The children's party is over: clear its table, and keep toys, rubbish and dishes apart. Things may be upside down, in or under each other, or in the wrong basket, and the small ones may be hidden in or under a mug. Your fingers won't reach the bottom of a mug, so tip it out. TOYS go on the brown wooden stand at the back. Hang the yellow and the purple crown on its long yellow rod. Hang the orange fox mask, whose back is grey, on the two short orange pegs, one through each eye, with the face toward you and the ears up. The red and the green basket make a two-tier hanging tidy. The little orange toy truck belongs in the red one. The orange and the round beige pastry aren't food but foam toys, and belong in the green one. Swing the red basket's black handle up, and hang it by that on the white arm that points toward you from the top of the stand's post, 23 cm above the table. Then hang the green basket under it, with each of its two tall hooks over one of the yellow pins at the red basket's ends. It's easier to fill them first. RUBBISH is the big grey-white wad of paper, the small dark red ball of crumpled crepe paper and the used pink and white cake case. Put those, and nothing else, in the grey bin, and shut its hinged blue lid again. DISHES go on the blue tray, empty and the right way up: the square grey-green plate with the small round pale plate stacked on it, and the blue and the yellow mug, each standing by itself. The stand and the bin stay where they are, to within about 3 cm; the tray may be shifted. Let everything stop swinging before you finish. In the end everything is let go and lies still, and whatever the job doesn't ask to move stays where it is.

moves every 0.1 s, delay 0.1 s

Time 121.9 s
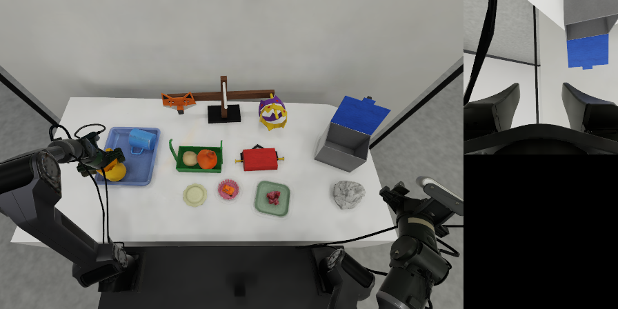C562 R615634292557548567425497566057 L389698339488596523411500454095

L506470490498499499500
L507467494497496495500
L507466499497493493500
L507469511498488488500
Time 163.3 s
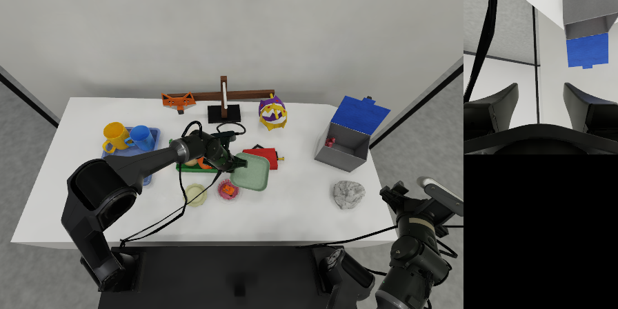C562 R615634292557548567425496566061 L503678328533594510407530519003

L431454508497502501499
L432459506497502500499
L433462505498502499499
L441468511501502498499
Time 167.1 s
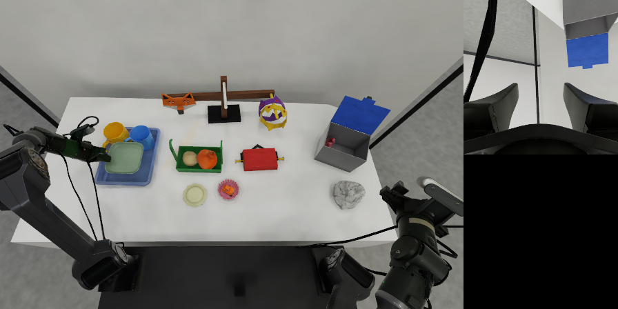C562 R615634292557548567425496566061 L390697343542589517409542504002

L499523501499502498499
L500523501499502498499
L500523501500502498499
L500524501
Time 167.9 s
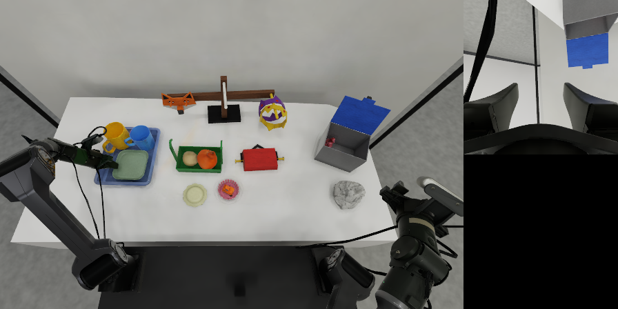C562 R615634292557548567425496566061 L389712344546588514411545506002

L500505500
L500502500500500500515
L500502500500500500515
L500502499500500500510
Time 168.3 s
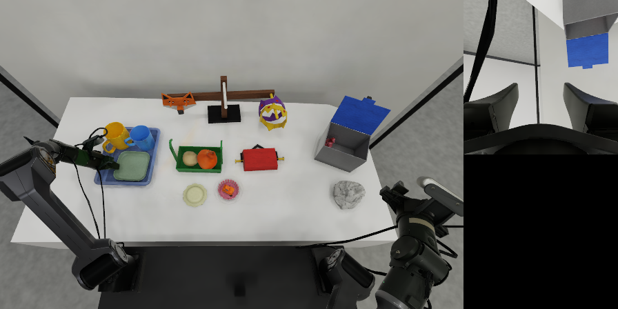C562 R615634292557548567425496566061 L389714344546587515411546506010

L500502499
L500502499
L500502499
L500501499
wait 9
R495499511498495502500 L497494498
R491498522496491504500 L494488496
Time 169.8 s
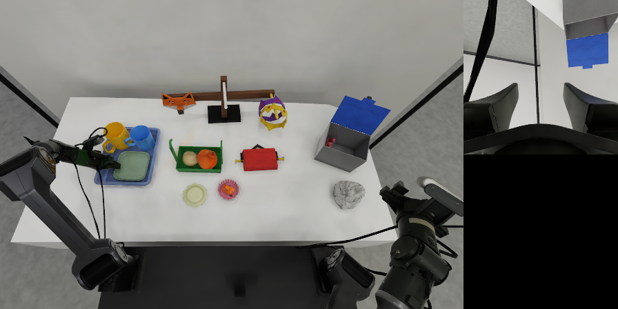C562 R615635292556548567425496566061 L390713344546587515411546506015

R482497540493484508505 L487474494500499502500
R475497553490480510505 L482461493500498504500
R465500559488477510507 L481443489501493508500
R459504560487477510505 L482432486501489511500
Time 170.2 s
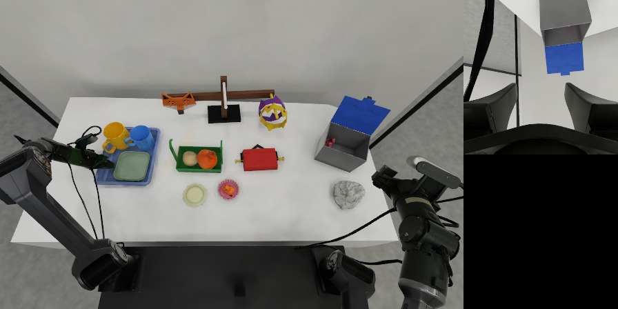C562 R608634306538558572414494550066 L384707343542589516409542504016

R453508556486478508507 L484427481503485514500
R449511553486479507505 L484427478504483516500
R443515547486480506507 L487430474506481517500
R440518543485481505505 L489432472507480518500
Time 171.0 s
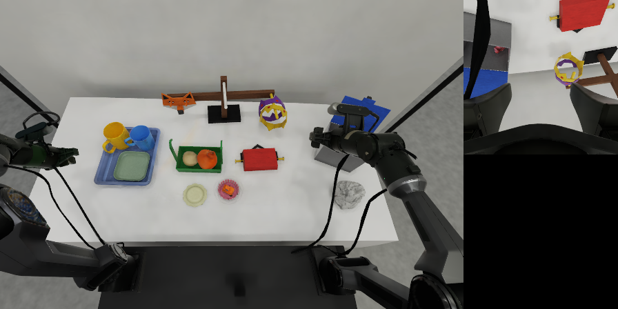C562 R571645338495582557401491505081 L376663326497594535405508471016

R429530515487484500506 L504447456517478518500
R429531510487484499505 L507450454519478518500
R428533502488484498507 L509457453521479517500
R429534497488485497505 L511461453522479517500
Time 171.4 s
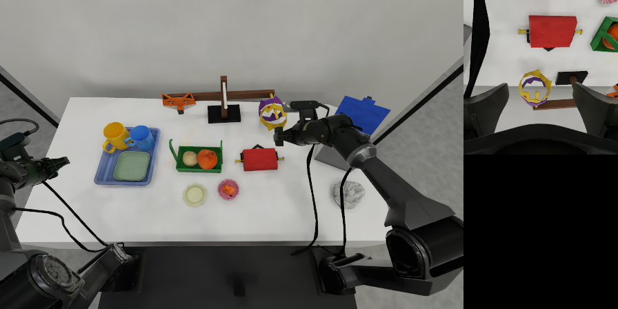C562 R547655343486589543401491486089 L378647311468582547414496449016

R429535491488485496506 L511469459522482515500
R431537487488486496505 L510475464521484514500
R434538481489486495505 L509482473518488511500
R435539477489486495500 L507486479515491509500
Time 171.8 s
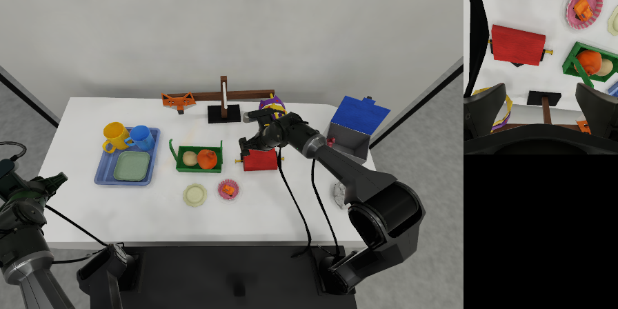C562 R523667341483594529405493469096 L382638297445563555427497432016

R438541471490487494500 L504489489510495506500
R440541466490487493500 L502493496505498503500
R444542461491487493500 L501494500503499502500
R447543458491487493500 L501495500
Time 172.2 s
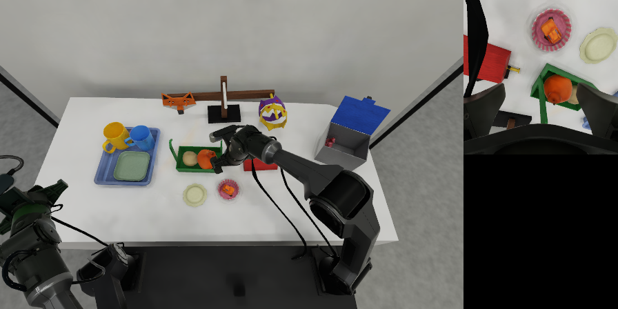C562 R501682331486598516412495454098 L383636293438554557432499427016

R452543455492487492500 L501495500
R456543453492488492500 L501495500
R464538455493490492500 L501496501
R472533459494491493500 L500497501
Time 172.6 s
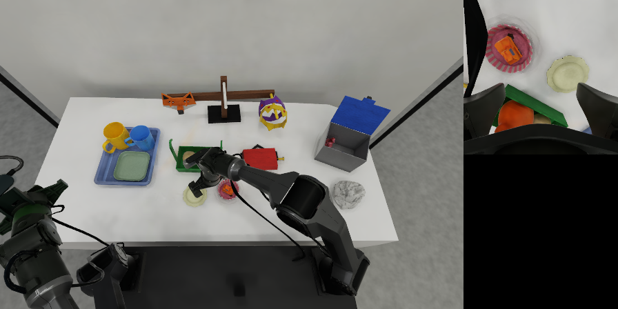C562 R484697316492599507420498440098 L383635293437553557432499427016

R481525468496494494500 L500498500
R486519475497496495500
R493510486497498497500
R498504494
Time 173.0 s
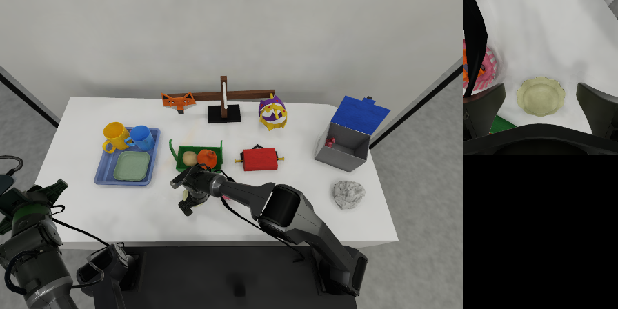C562 R477705306497600503426500433098 L383634293437552558432499427016

hold
R502499500
R502499500
R502499500
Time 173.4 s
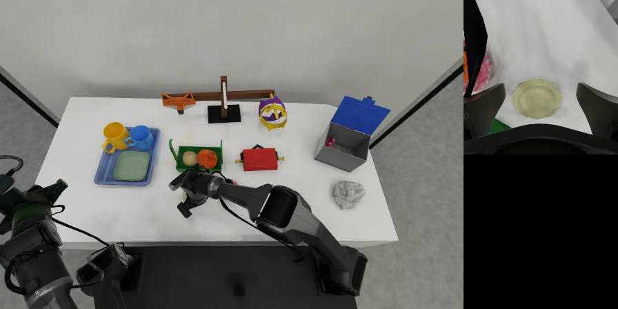C562 R476706305498600502426500433098 L383634293437552558432499427016

R502500500
hold
hold
hold
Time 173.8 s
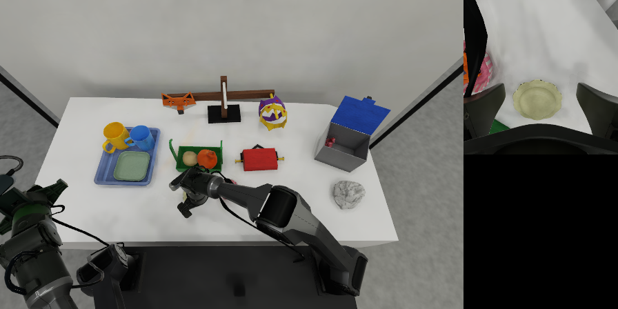C562 R477706305499600501426500433098 L383634293437552558432499427016

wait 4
R497510504
R495520508
R493525510
R493524510
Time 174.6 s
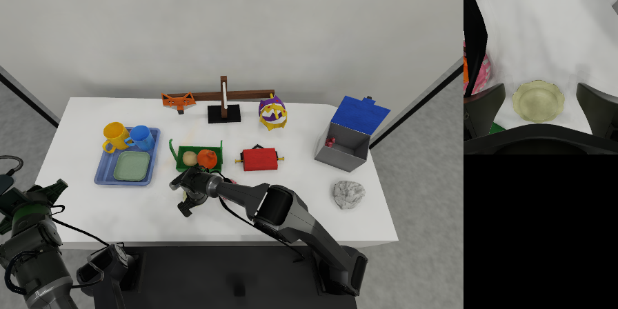C562 R476710306500600501426500433098 L383634293437552558432499427016

R491516511
R489508511
R489502511
R491501510
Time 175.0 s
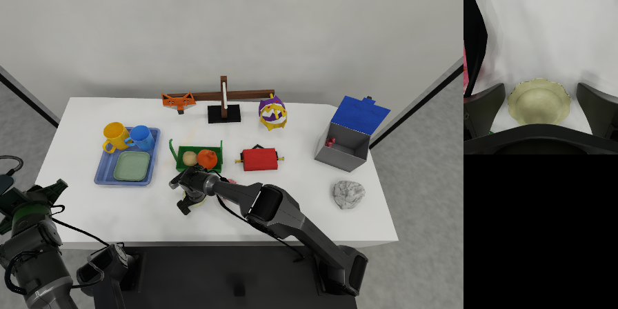C562 R473715309499600501426500433098 L383634293437552558432499427016

R493502508
R494502508
R494502508
R495502508501500500500
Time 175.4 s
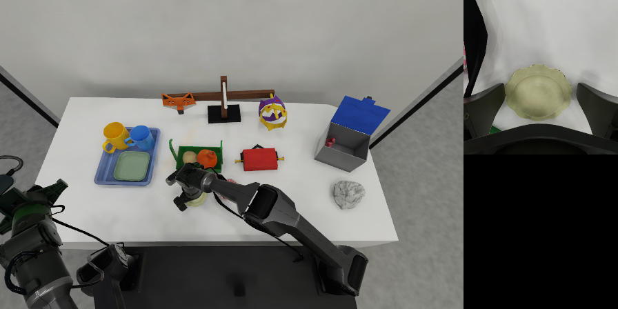C562 R470715313498600501426499433098 L383634293437552558432499427016

R497503505
R500503502
R501503500
R501503500
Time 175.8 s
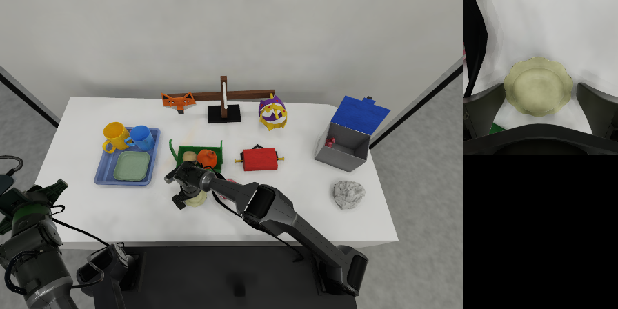C562 R469715314498600502425499433098 L383634293437552558432499427016

R501503500
R501503500
R501503500
R501503500
R502503500
R502502500
R501502500
R501502500
R501502499
R501502500
R501502499500500499495
R501502499500500499495
R501501499499500499495
R500501499499500500495
R500501500500500500495
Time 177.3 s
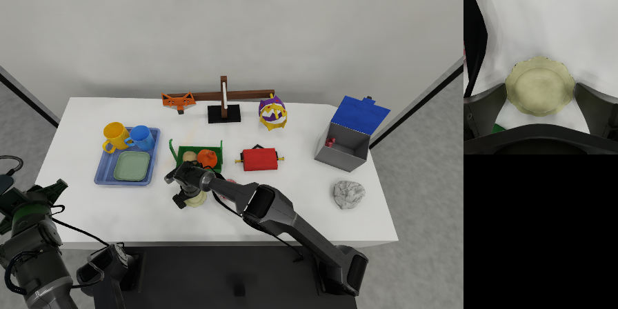C562 R469715314498600502426500433092 L383634293437552558432499427016

R500501500500501500495
R500501499499501500495
R501501499499500500495
R501495499500500500507
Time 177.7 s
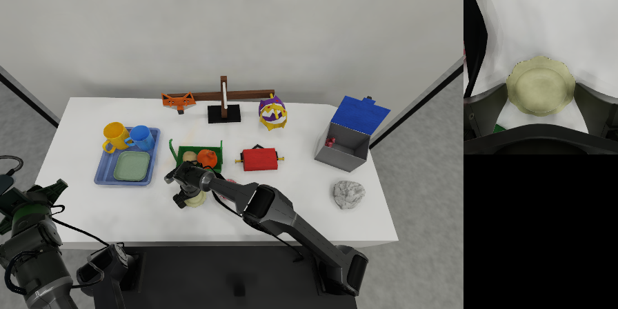C562 R469715314498600502426500433091 L383634293437552558432499427016

R501489499
R503484498500500501500
R504479497501500502500
R504474497502500503500
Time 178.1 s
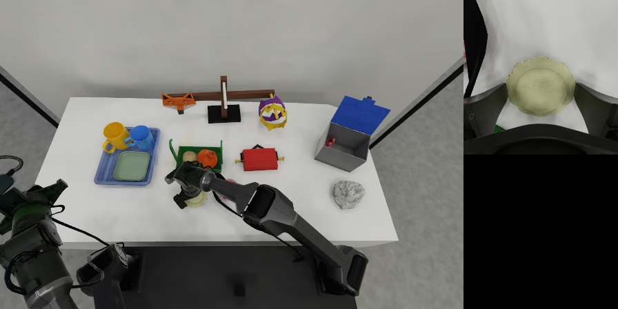C562 R471715313499600501426500433091 L383634293437552558432499427016

R501470499502500505500
R495472503503500506500
R492477504503500506500
R492482505503501505500
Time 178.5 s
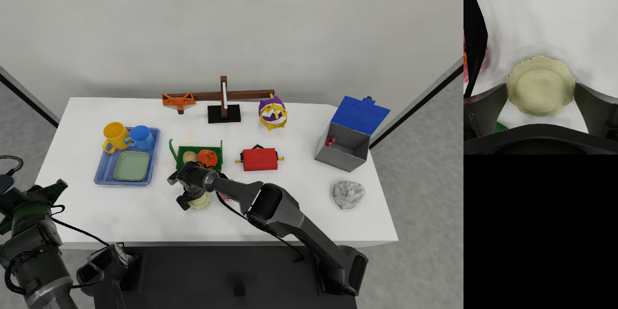C562 R473712312500600501426501433091 L383634293437552558432499427016

R493484504502501504500
R493484504502500504500
R492484504502500504500
R493486504502500504500
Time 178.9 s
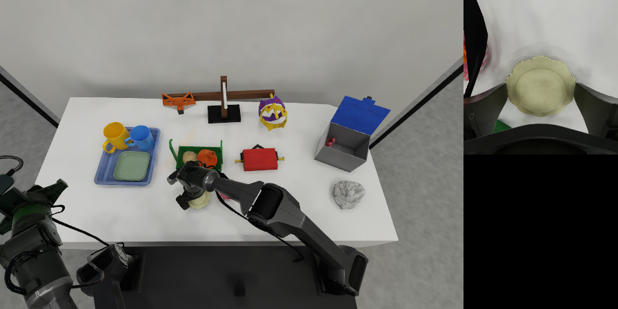C562 R473711312499600501426500433091 L383634293437552558432499427016

R495490503502500503500
R496494502
R499498501
hold
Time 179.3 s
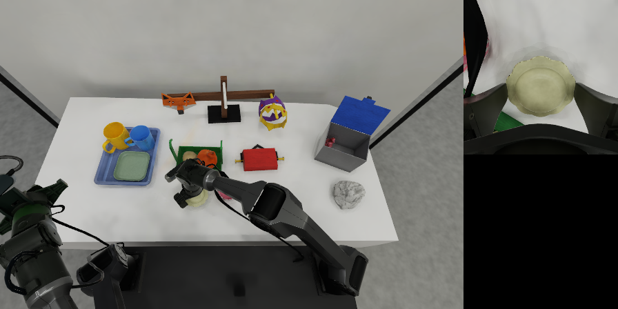C562 R471707313496600503426499433091 L383634293437552558432499427016

hold
R501493507503497501500
R502486514506495501500
R504474526512490502500
R506465536516486502500
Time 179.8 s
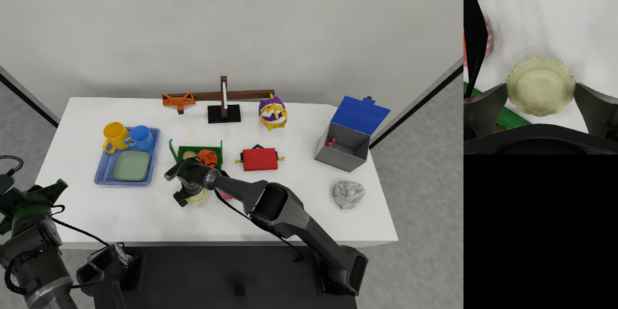C562 R471705315494600506427500431091 L383634293437552558432499427016

R508462544520483502500
R508462547522481501500
R508466548524479500500
R508468547526477499500
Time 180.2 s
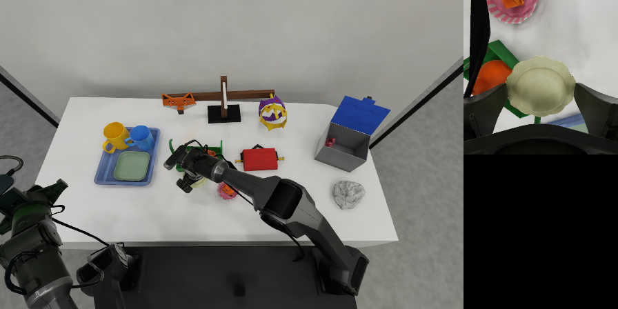C562 R473691330487595528443516420091 L383634293437552558432499427016

R506470545527475497500
R504471544528473497500
R502470540529471495500
R501469537529469495500
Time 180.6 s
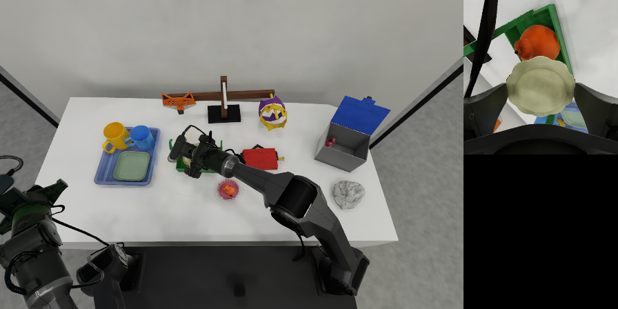C562 R475683343478586547464538415091 L383634293437552558432499427016

R499468530530467493500 L505507507500502493508
R497468525530465492500 L511515513501503486508
R495469515531463490500 L524527523501506474518
R493470508531461489500 L535537530500507465515
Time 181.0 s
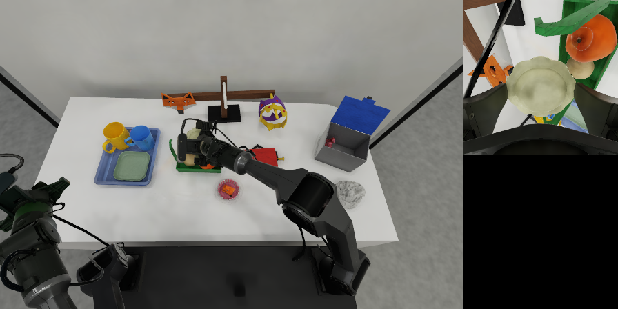C562 R475673353463570561498565424091 L385636296443556560430506428026

R493471500532461489500 L546540532498507460522
R494470496533462489500 L553538532497507459515
R495470491534464490500 L558534528495506458522
R496469488536465490500 L562531525493505458516
